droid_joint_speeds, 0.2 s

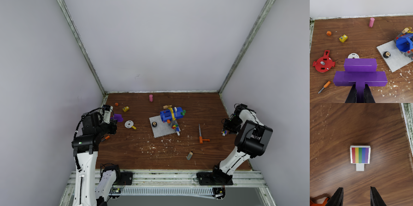R joints -29 105 76 -59 0 1, 295 -464 66, 1 0 -100, -50 -86 -1, 40. L joints 9 48 67 -60 18 8, 238 290 304, 76 -20 -62, -19 -98 8, 12. Camera -130 49 910, 64 2 -77, 0 -100 -2

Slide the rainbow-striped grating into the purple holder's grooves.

[0.00, 0.02, 0.00, 0.04, -0.02, 0.01, 0.58, 0.18, -0.08, -0.27, -0.01, 0.09, 0.29, 1.00]
